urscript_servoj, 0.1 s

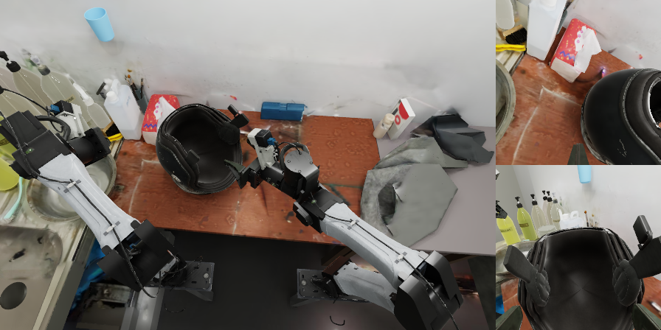R joints 41 65 41 18 -14 5, 267 60 287, 56 82 -11, 81 -57 -11, 91. L joints 52 76 88 -71 38 14, 262 398 308, 73 -6 -68, 29 -88 38, 0. Camera -112 14 890, 49 3 -87, 7 -100 0
servoj([0.7179, 1.1426, 0.7081, 0.3162, -0.2485, 0.0825]) # right
rq_move(4) # right
servoj([0.9078, 1.3335, 1.5331, -1.2319, 0.6606, 0.2490]) # left
rq_move(255) # left

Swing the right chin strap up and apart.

servoj([0.7203, 1.1420, 0.7000, 0.3144, -0.2462, 0.0864]) # right
rq_move(2) # right
